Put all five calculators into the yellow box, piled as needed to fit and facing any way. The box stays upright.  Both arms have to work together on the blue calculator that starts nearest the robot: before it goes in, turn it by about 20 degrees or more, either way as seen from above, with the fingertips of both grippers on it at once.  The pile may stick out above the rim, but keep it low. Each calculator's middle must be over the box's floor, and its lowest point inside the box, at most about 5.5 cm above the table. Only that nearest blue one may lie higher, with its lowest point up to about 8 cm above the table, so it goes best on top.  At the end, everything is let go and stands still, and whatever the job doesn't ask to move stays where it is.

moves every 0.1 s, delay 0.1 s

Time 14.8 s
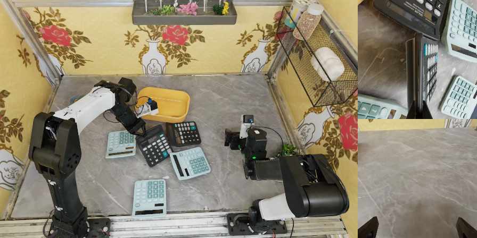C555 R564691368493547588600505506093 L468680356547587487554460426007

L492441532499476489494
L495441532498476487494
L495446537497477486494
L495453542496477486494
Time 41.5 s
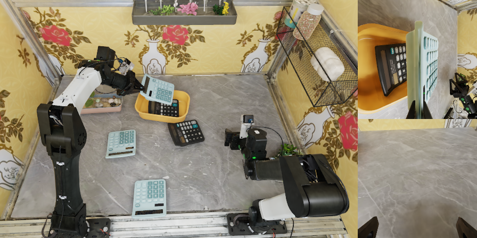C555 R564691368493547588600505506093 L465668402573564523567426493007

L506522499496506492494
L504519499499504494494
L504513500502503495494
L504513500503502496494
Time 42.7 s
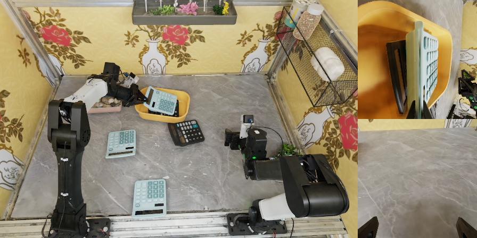C555 R564691368493547588600505506093 L466685402578560517561421493007

L502506498
L502506498
L502504499
L502502499
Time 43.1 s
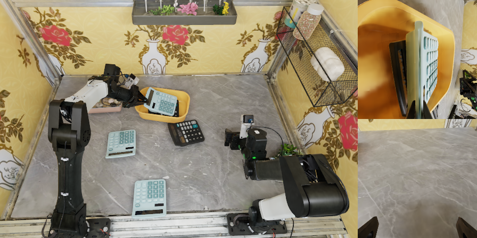C555 R564691368493547588600505506093 L466687401578560517561421493007

L502501498
L502501498
L502500498
L502499498
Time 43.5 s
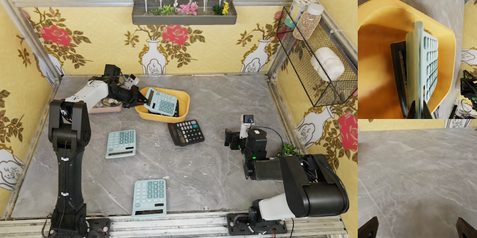C555 R564691368493547588600505506093 L467688402579560517561421492007

L502499498
L502500498
L502500498
L502500498
L502500498
L502500498
L502500498
hold
L502499499500501499528
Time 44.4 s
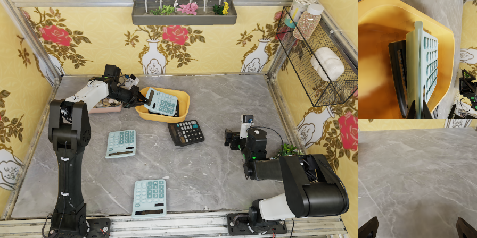C555 R564691368493547588600505506093 L467688401579559516560421492007

L502498499500501500528
L500495499500500500520
L498493499
L491486497
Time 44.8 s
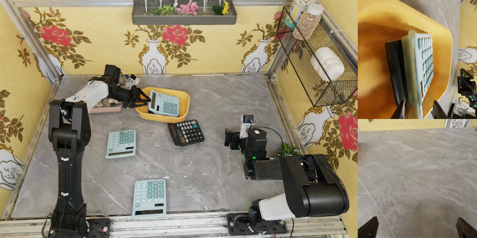C555 R564691368493547588600505506093 L467687401581557516559420492033

L485478496
L480469487498497506500
L479460479498495510500
L491459467499493513500
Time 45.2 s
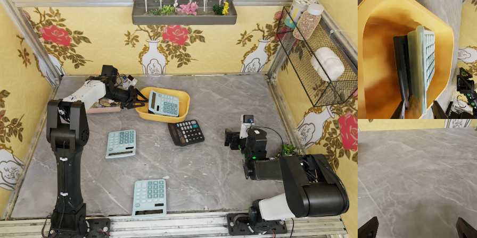C555 R564691368493547588600505506093 L464686399580558515559420495033

L502467458499491515500
L507481456497488516500
L516493461499487515500
L517498466500484513500
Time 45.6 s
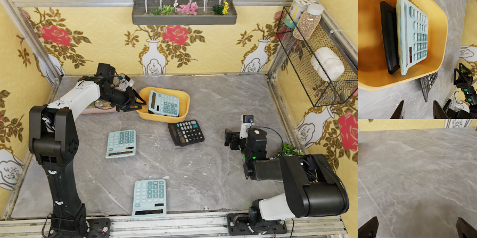C555 R564691368493547588600505506093 L466676385573566517567426501033

L515499471502482512500
L507494487504484510500
L509492491506483508500
L512495488507482506500
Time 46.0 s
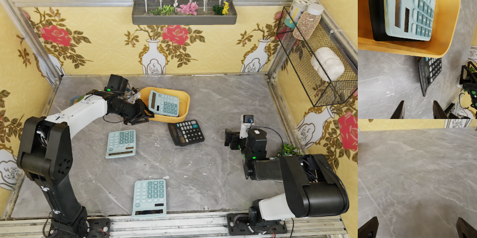C555 R564691368493547588600505506093 L473678373566573521573432509033

L514500477506479506500
L511495486506483505500
L513492493508482502500
L513494495509479501500
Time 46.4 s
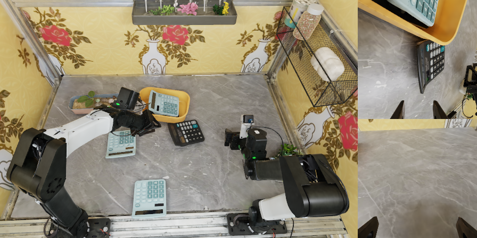C555 R564691368493547588600505506093 L480681363560575527574435516033

L514499488508478501500
L513495490508482500500
L510492499509482498500
L506492505509482498500
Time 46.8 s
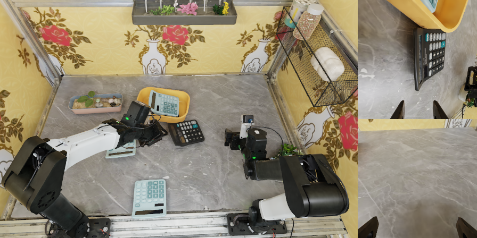C555 R564691368493547588600505506093 L487684356556575535573435522033

L504493505508483498500
L505493503508485498500
L502491505507487498500
L500491507507488498500
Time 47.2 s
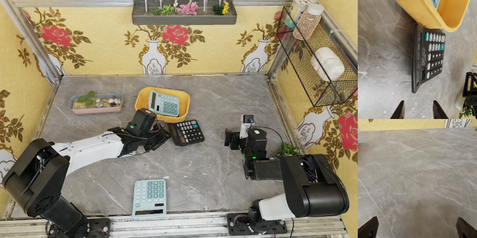C555 R564691368493547588600505506093 L490686354554573542569433527033

L500491509507489498500
L500493507507489499500
L501495506506490499500
L499496507506490500500
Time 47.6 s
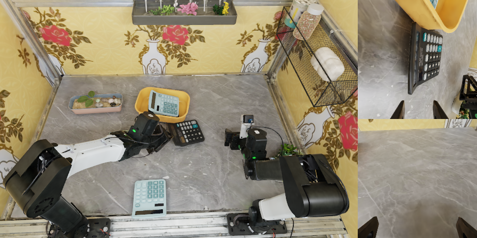C555 R564691368493547588600505506093 L492686354554571547566431529033

L498497509505491500500
L496498509504492501500
L494499508504493501500
L494501506503493502500
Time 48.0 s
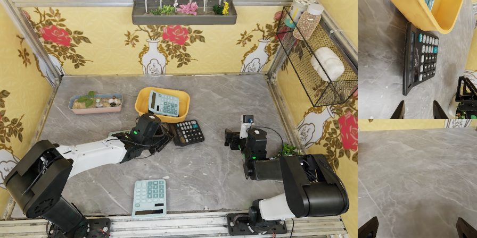C555 R564691368493547588600505506093 L494685354554568549564429529033

L494501506503494502500
L494500506503494503500
L494501505503494503500
L494501505503494503500
L494501505502494503500
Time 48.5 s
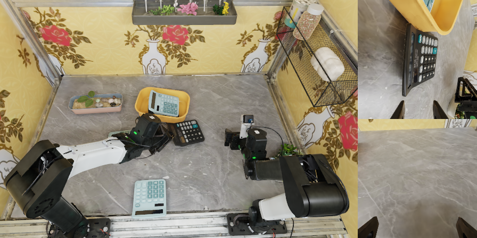C555 R564691368493547588600505506093 L494685354554568550563428530033

L494501505502494503500
L494501505502494503500
L494501505503494503500
L494501505503495503500
L494501505503495503500
L497511508502495503500
L500520511502495503500
L500519511502495503500
L501517512503496502500
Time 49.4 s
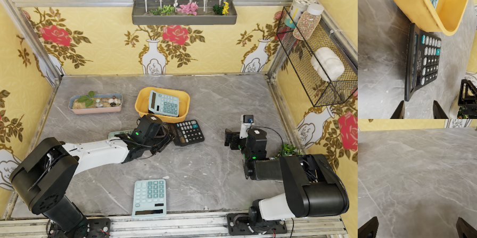C555 R564691368493547588600505506093 L494689355553569549564429531033

L503510513505496501500
L504510514505496501500
L502508512504496501500
L503504512504496501500
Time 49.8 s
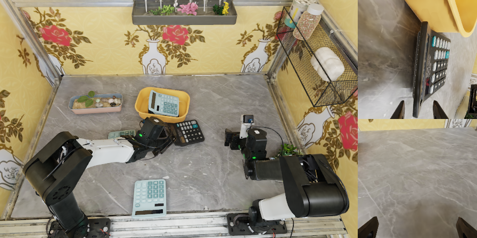C555 R564691368493547588600505506093 L496695357552570549564430531033

L503500513505496501500
L504500514505496501500
L505498514505496501500
L506496515505496500500
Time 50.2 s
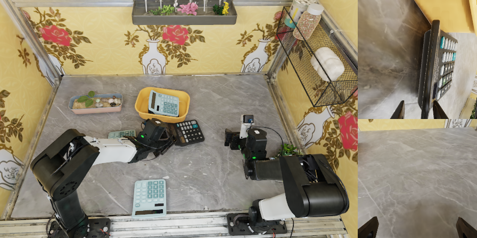C555 R564691368493547588600505506093 L496699358552570549565430532033

L506495515505496500500
L504495514505496500500
L503495512505496501500
L502494511505496501500
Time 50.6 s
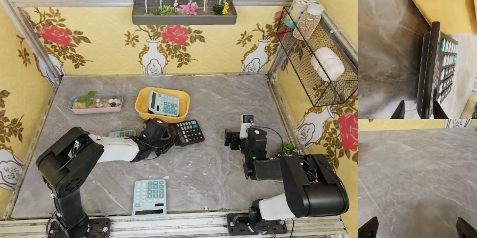C555 R564691368493547588600505506093 L497700359552570549564430531033

L502493510505496501500
L501492510505496501500
L501493510505496501500
L501493510505496501500
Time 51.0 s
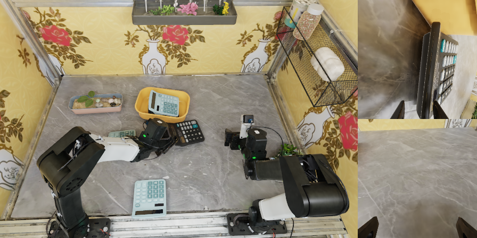C555 R564691368493547588600505506093 L498700359552570549564430531033

L501493510504496501500
L501493509504496501500
L500493509504496501500
L500494509504496501500
L500494509504496501500
L500494509504496501500
L500494509504496501500
L500494509504496501500
L500494508504496501500
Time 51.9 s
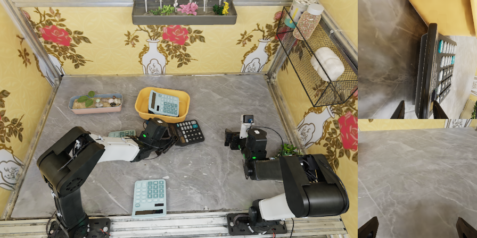C555 R564691368493547588600505506093 L498700360552569550564429531033

L500496506503497501500
L499498504502498501500
L499499502
L499499502
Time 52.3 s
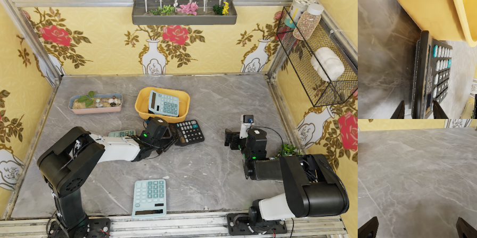C555 R564691368493547588600505506093 L498699361551568553564429530033

hold
hold
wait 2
L501499501500499501490
L502499500500499500490
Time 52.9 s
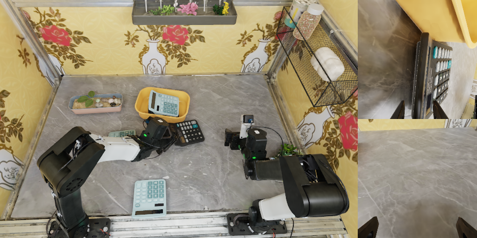C555 R564691368493547588600505506093 L498698362550568553564429530031

L503497491500500500481
L503497483499501500483
L504491475498502500487
L502485468498503500490
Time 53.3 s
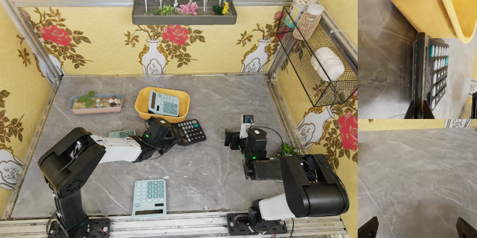C555 R564691368493547588600505506093 L501697361551566554563428528010

L497475467496506500491
L491472468495508502494
L485456483495510500495
L483439495497513497495
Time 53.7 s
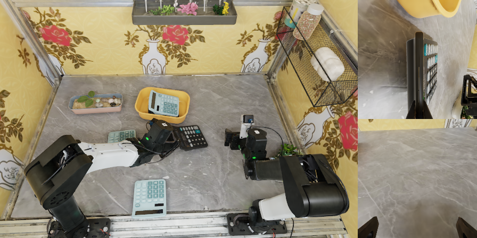C555 R564691368493547588600505506093 L502690352554567550565428526007

L480431511499516495494
L480429519500518494494
L477440523499520495494
L475452524497522496494
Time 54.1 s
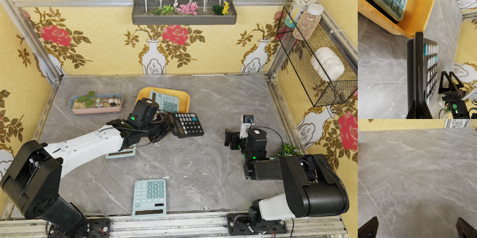C555 R564691368493547588600505506093 L495670360561565545564426521007

L477467522497522497494
L481483521496521497494
L484494515495521498494
L486497516495520496494
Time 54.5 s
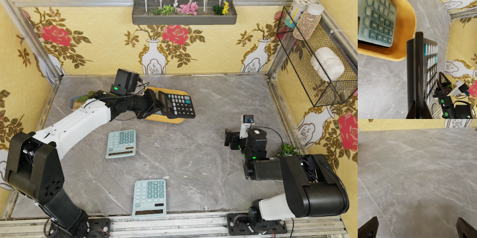C555 R564691368493547588600505506093 L485659374568564537564424513007

L485494520497519495494
L485492522498518494494
L485495523498515494494
L487498521498513494494
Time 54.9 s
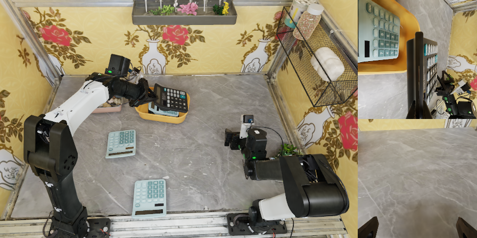C555 R564691368493547588600505506093 L479660386572564527565424507007

L488500518498510495494
L493499509498509495494
L494497506498507495494
L496496504498506494494
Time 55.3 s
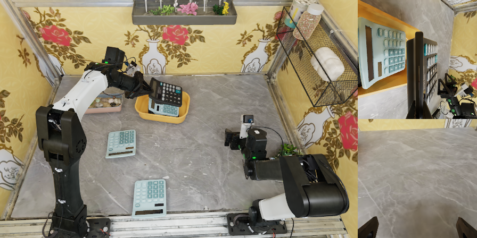C555 R564691368493547588600505506093 L474663396573564523565424504007

L496496506498505494494
L496497506498505494494
L497496502498504495494
L498495499498504495494
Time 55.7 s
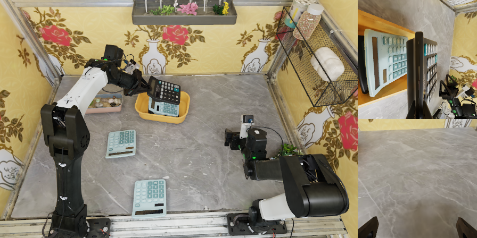C555 R564691368493547588600505506093 L472664400573564522565424503007

L499494498498504494494
L499494500499504494494
L498495502499504494494
L499495499498504494494
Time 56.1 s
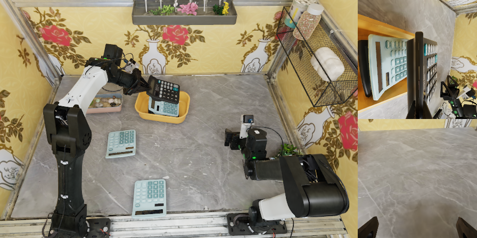C555 R564691368493547588600505506093 L471665402574564522565424503007

L500494498498504494494
L500493496498503494494
L501492496499503494494
L501491495499503494494
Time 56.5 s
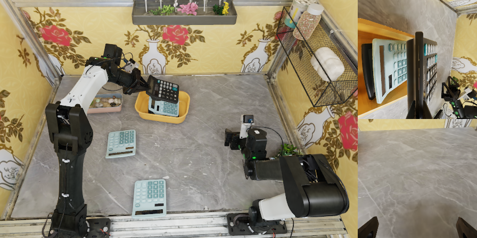C555 R564691368493547588600505506093 L470666403573564521565424503007

L501491495499503494494
L501491495499503494494
L501491495499503494494
L501491495499503494494
L501492495499503495494
L502494496499503496494
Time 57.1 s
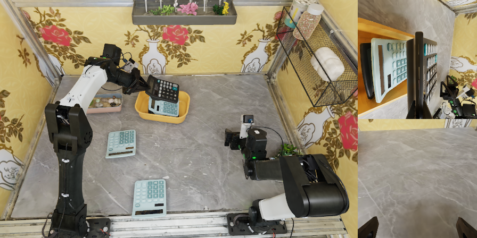C555 R564691368493547588600505506093 L470665403575563521564423503007

L503495497499502497494
L503496498
L502499498
L501500498
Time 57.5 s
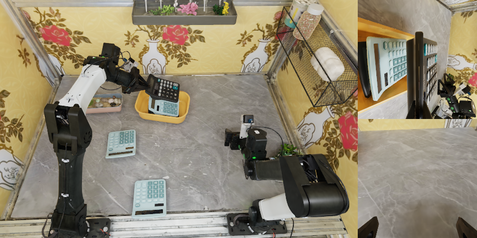C555 R564691368493547588600505506093 L470664402577561520562422502007

hold
hold
hold
hold
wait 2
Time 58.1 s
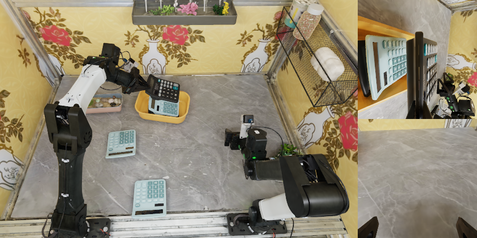C555 R564691368493547588600505506093 L471664402577561519561421502007

hold
hold
hold
L502509499504502503494
L504518497507505506494
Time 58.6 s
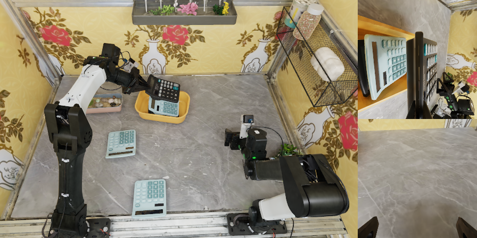C555 R564691368493547588600505506093 L471664402578560518561421502007

L504529497508505508494
L503531497508504508494
L503526500509503508494
L503513502509503506494
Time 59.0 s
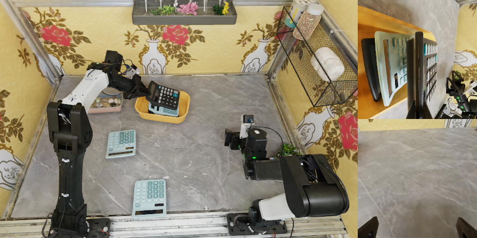C555 R564691368493547588600505506093 L470674400576563516564423499007

L503506504509502504494
L502506503508501503494
L501510501505500503494
L501509500504499503494
